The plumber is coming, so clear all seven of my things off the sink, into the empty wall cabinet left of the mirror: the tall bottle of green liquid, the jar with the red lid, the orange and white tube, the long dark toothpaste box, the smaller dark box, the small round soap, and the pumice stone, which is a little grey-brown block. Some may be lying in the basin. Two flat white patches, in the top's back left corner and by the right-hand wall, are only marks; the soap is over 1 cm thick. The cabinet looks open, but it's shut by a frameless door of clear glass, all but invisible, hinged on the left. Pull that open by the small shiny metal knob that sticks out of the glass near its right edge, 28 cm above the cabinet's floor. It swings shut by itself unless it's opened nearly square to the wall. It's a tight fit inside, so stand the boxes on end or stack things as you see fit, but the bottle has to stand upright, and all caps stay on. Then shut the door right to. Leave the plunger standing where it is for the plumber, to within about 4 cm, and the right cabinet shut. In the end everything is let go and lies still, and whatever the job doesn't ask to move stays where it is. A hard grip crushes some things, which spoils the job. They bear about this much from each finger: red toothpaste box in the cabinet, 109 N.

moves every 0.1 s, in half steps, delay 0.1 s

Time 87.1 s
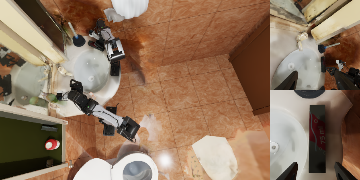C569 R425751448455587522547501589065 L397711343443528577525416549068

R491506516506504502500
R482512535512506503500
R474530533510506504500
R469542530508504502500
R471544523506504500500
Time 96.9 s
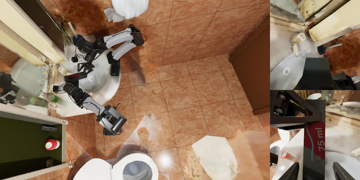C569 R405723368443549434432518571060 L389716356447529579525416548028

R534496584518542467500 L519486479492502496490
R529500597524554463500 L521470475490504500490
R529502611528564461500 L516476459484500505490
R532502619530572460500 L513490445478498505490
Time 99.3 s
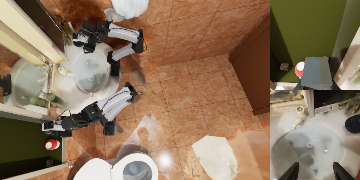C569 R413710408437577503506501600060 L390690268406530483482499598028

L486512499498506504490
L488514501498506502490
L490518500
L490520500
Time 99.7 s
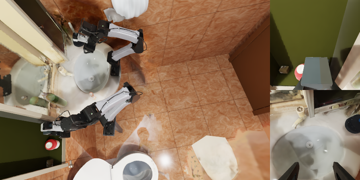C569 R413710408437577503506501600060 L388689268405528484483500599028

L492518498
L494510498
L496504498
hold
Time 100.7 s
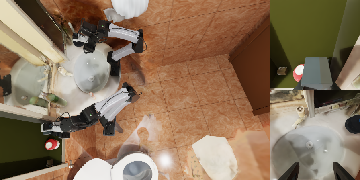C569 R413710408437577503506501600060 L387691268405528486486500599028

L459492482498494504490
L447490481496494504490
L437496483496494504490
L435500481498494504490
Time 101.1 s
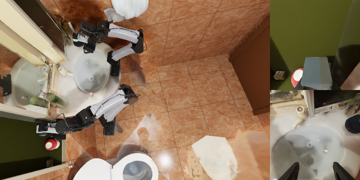C569 R413710408437577503506501600060 L381694267405529488487501599028

L445504485500494506490
L457508484500492508490
L469512487500492508490
L473518489500494506490
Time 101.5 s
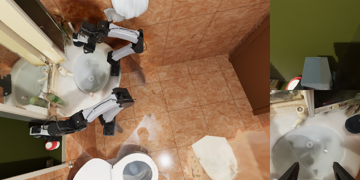C569 R413710408437577503506501600060 L372698265406531489488501599028

L480518491502494504490
L484516493502494502490
L488512495502494502490
L492510494502494502490
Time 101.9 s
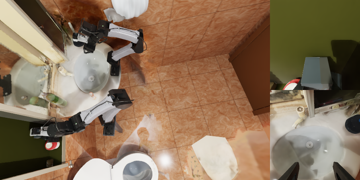C569 R413710408437577503506501600060 L369704265406532489488501599028

L494504494502494502490
L496500496502494502490
L498500496504494500490
L498500496504494500490
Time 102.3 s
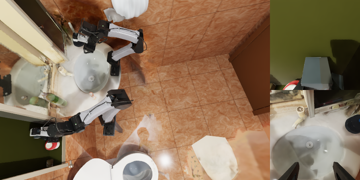C569 R413710408437577503506501600060 L368704264406531489488501599028

L498500496504494500490
L498500496504494500490
L500500498502494500490
hold
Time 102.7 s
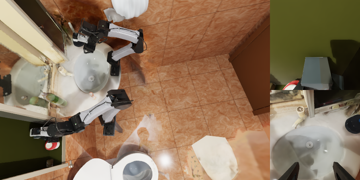C569 R413710408437577503506501600060 L368704264406531488487500599028

hold
hold
hold
hold
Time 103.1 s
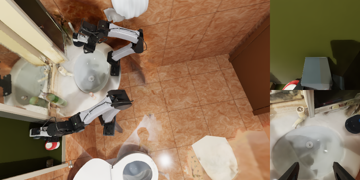C569 R413710408437577503506501600060 L368704264406531486485500599028

hold
hold
L500500502500500500517
L500500502500500500517
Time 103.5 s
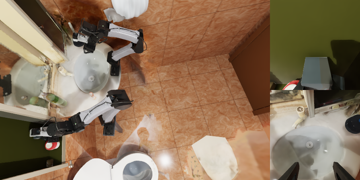C569 R413710408437577503506501600060 L368704264406531486485500599030

L500500500500500500514
hold
hold
hold
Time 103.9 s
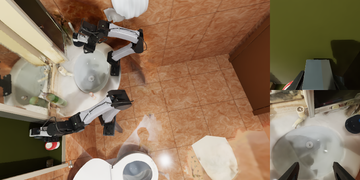C569 R413710408437577503506501600060 L368704264406531486485500599043

L520508507504504494500
L539514516505506488500
L559504517506504490500
L571496515504502492500
L568504497502494490500
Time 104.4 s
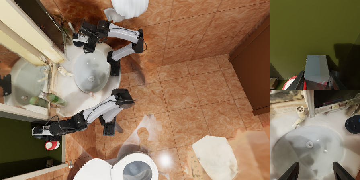C569 R413710408437577503506501600060 L373701265406529485485500599043

L559518483501488484500
L550532460501478478493
L547536438499470476493
L540538410497458476486
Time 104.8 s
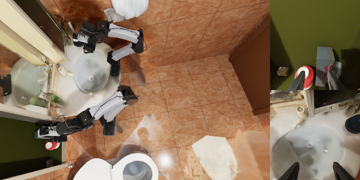C569 R413710408437577503506501600060 L381700261408531477476501597040

L533536390493452478486
L517546387497454478486
L507552388499456478486
L492550408499466484487
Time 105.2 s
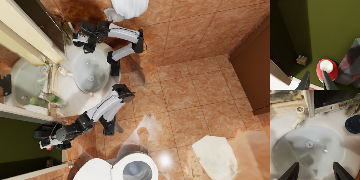C569 R413710408437577503506501600060 L385708246419541458455504589021

L482544427499474488489
L479534449500484492491
L480536465504490494494
L489520479502494498500
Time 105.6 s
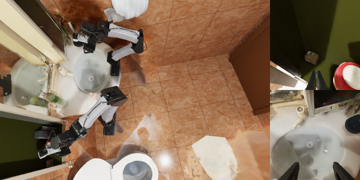C569 R413710408437577503506501600060 L383719236430551450446507584000

L493506484
L498498490
L500502492
L502504492
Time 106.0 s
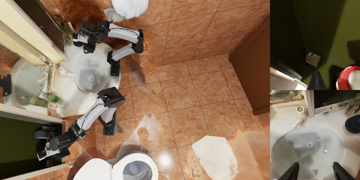C569 R413710408437577503506501600060 L382719235429550449445507583000

L502506494
L500506494
L500504496
hold
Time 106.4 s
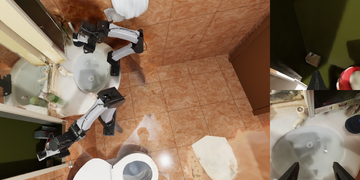C569 R413710408437577503506501600060 L382720235430551450445507583000

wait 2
L494498494
L488498491
L479502483
L471500477
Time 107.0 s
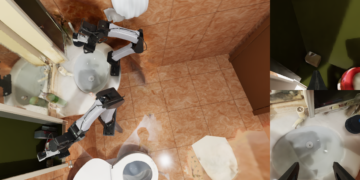C569 R413710408437577503506501600060 L381722234431552450445506583000

L465496474
L462490470494500506500
L467486474492500506500
L471486477492500506500
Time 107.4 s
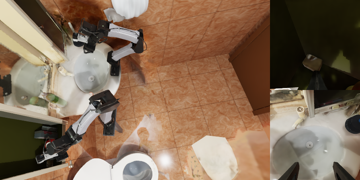C569 R413710408437577503506501600060 L377727231432554451445506583000

L477488483494500506500
L481496487496502506500
L484502491496502506500
L484510493496502506500
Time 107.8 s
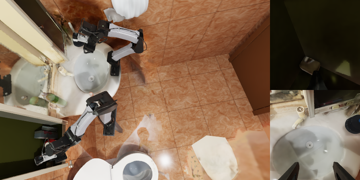C569 R413710408437577503506501600060 L376727229432553449444507582000

L484512493496502506500
L486514493496502506500
L490512496
L492510498
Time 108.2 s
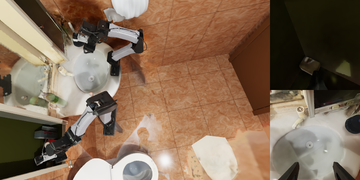C569 R413710408437577503506501600060 L376727229432552449444507582000

L498510504
L504512508
L511512513
L519512519
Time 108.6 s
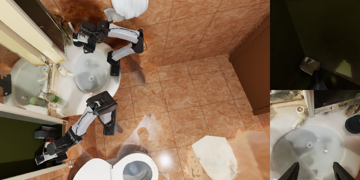C569 R413710408437577503506501600060 L376727230431550448443507582000

L525512525
L527506527
L525500525
L525504525
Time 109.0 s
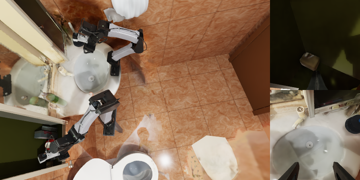C569 R413710408437577503506501600060 L378727231430548447443507582000

L521506523506502494500
L521508521508502492500
L517500519508504492500
L515484517506502494500
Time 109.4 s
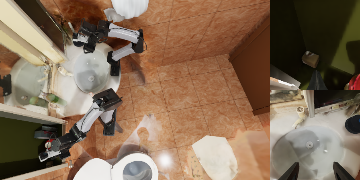C569 R413710408437577503506501600060 L380725233430547447443507582000

L515470519506504496500
L517456521
L525462523504508500540
L535478524504512502540
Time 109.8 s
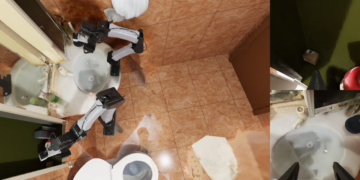C569 R413710408437577503506501600060 L382721234430548447443507582008

L535496526506518502534
L530508531508524504512
L516522533508524498506
L508530534510522494500
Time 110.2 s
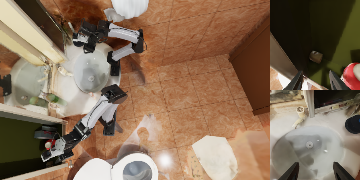C569 R413710408437577503506501600060 L388716234427544448444504583049

L500526532508518494500
L501524528506514494500
L505522524506510494500
L505524522506510494500
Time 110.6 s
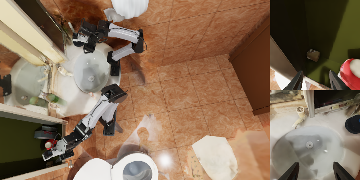C569 R413710408437577503506501600060 L387717235424545452448503585049

L505520518504508494500
L503512512502506496500
L502506506
hold
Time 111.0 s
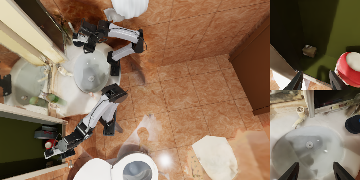C569 R413710408437577503506501600060 L388720238424548456451503587049

hold
hold
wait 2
L498496490498496500493
L493494482494494500493
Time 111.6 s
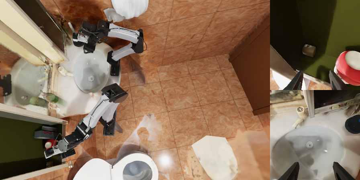C569 R413710408437577503506501600060 L388720238424548456452503588048

L485492471490490498486
L476490461488486495486
L468486452484484493486
L455472448478484495486
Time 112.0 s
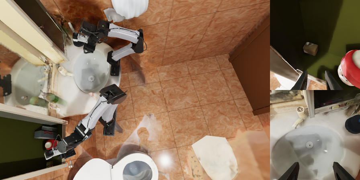C569 R413710408437577503506501600060 L388724237427552455450504586031

L451456442472482497486
L449450440468482498486
L449450448470486501489
L448452456474490505491
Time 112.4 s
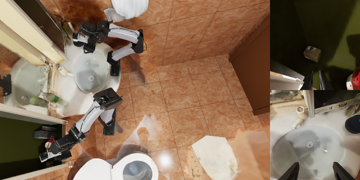C569 R413710408437577503506501600060 L382726232433554449447513584011

L454462462478492509494
L460470464482494509500
L468476468484494509500
L473482473486494509500
